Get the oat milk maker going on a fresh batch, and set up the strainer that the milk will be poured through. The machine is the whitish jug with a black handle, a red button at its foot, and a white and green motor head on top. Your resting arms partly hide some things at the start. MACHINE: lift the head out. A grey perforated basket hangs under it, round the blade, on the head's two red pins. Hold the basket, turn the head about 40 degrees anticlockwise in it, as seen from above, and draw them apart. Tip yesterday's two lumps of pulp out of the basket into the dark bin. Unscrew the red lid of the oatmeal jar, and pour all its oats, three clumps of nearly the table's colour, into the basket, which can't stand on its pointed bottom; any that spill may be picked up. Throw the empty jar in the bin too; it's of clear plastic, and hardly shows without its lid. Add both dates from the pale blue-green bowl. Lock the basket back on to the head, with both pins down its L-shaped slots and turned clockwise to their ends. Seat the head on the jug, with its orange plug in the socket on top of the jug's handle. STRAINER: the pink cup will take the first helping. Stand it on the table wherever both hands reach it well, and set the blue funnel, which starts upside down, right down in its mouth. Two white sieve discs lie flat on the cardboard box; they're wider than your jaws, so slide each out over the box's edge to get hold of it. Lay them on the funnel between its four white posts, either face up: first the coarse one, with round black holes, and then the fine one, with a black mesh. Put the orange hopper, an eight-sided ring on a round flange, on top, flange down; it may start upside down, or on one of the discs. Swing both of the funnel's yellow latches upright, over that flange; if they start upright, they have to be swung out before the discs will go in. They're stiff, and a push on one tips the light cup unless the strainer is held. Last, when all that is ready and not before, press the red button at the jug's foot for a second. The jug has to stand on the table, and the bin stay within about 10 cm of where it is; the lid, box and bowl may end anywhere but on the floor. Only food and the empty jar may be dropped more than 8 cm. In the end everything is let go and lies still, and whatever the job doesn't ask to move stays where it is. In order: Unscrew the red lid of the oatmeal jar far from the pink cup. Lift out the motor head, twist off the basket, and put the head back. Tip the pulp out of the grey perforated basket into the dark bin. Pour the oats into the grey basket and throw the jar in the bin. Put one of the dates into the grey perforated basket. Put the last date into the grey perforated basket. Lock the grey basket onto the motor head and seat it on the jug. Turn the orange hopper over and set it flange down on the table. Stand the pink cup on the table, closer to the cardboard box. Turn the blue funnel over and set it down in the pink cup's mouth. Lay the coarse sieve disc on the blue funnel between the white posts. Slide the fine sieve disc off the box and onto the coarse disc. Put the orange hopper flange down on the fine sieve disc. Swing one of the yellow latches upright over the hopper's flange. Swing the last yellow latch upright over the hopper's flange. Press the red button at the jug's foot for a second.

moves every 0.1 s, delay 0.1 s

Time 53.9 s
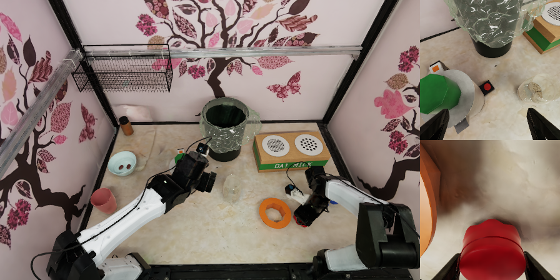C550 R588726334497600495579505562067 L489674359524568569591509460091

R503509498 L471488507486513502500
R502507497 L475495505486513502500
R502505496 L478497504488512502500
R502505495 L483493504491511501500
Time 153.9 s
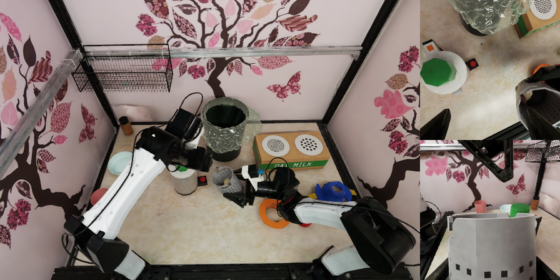C550 R511673340401502513513503599076 L490655356531588537591484463088

L470516518508513504500
L477511514507512503500
L479511514508513503500
L480510514508513502500
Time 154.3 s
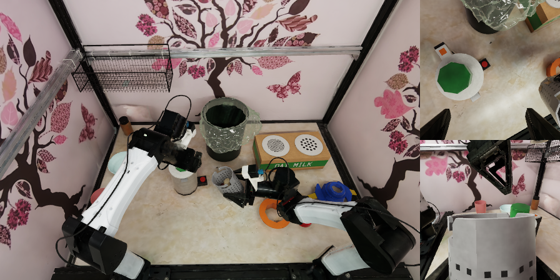C550 R511673340401502513513503599076 L481661361530588536588489455088

L478513514507512503500
L480511512507511503500
L487506509507510502500
L490506507506509501500
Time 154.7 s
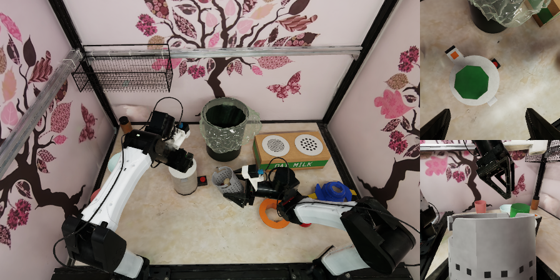C550 R511673340401502513513503599076 L473666365530588536585493448088

L491504506505507501500
L492504505505506500500
L493504504504505500500
L493505504504505500500
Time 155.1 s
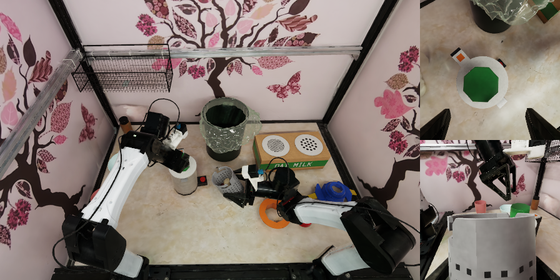C550 R511673340401502513513503599076 L470668367530588537582496443088

L493503503504505500500
L493504504503504500500
L495503502503504500500
L497502501502503500500
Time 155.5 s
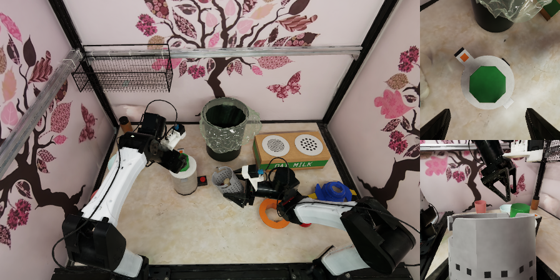C550 R511673340401502513513503599076 L468670368530588538581498441088

L499502500502503499500
L499502500
L499502500
L499502499
